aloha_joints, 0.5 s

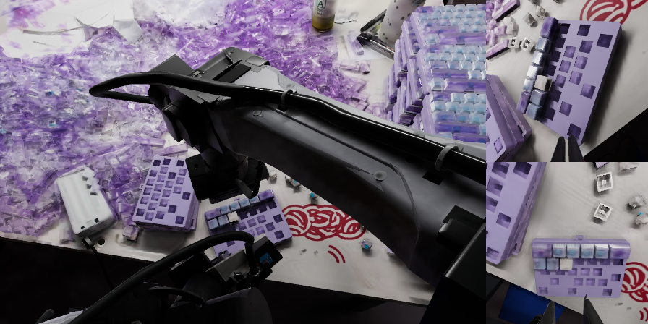R joints 53 118 102 -69 1 24, 255 103 114, 7 8 -99, 49 -87 -3, 20. L joints -69 54 18 -31 -38 -12, 162 100 62, 70 -7 -72, -56 -67 -48, 2. Camera 52 14 571, 49 14 -86, 16 -98 -7
[-1.206, 0.936, 0.316, -0.546, -0.667, -0.202, 0.02, 0.922, 2.054, 1.774, -1.196, 0.018, 0.415, 0.22]

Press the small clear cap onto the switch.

[-1.223, 0.920, 0.352, -0.550, -0.708, -0.222, 0.02, 0.918, 2.054, 1.776, -1.197, 0.016, 0.410, 0.22]
